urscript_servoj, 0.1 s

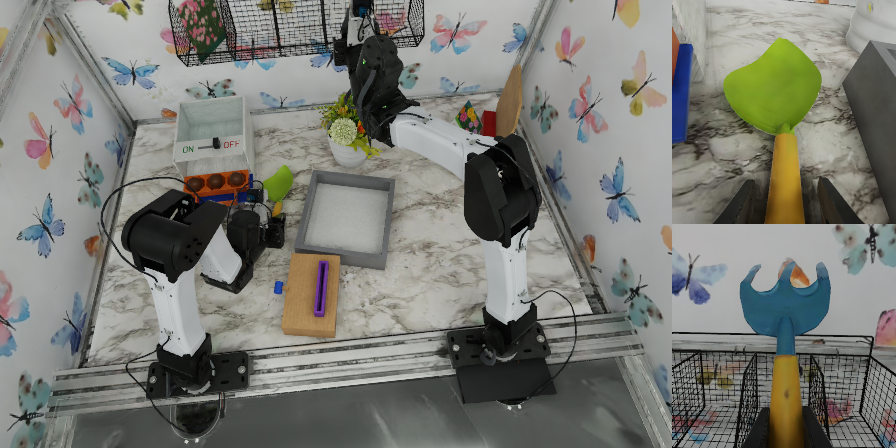R joints 30 118 99 34 28 -10, 561 -73 405, 97 1 23, 1 -100 2, 23. L joints -26 115 23 63 -4 -13, 361 150 16, 83 -31 -47, -27 -95 15, 44. Camera -170 22 860, 51 -3 -86, -9 -100 -3
servoj([0.5252, 2.0581, 1.7206, 0.5951, 0.4933, -0.1670]) # right
rq_move(194) # right
servoj([-0.4491, 1.9989, 0.4027, 1.0958, -0.0742, -0.2255]) # left
rq_move(136) # left

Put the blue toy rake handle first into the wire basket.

servoj([0.5266, 2.0709, 1.7222, 0.6347, 0.5027, -0.1646]) # right
rq_move(255) # right
servoj([-0.4573, 2.0023, 0.3907, 1.1389, -0.0755, -0.2225]) # left
rq_move(133) # left
